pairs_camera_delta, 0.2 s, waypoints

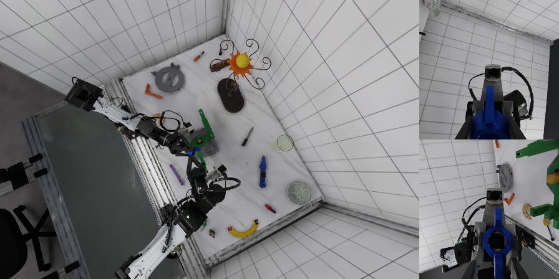R -68 81 693, -28 -83 49, 0 51 86, 33. L -76 49 717, 88 42 -23, 2 -51 -86, 33. Camera 976, 0 -17 -98

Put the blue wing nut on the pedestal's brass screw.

R: position x=-2 y=+0 z=+4 rotation rx=-0.5 ry=-1.4 rz=+0.2 grip=-1 | L: rotation rx=+0.0 ry=-0.1 rz=+0.0 grip=-33
